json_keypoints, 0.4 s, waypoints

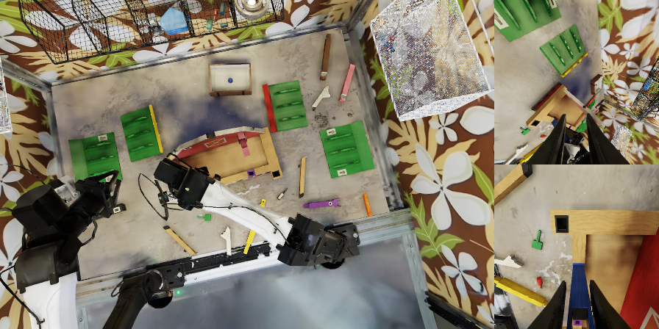R 266 68 108, -2 13 -99, 100 8 -1, 31. L 337 266 228, 60 -30 -74, 68 -31 67, 29. Camera 248 -70 867, 8 -2 -100, -21 -98 0
{"right": {"points": [268.6, 52.8, 226.6, 240.9, 66.4, 107.8, 292.0, 70.4, 107.4]}, "left": {"points": [265.1, 301.5, 317.1, 353.4, 257.9, 244.3, 320.1, 273.2, 211.4]}}

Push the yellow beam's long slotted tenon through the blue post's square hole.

{"right": {"points": [262.7, 41.8, 269.3, 235.8, 55.3, 150.3, 286.9, 59.7, 150.3]}, "left": {"points": [265.1, 301.3, 317.0, 353.7, 257.5, 244.5, 319.9, 273.1, 211.1]}}
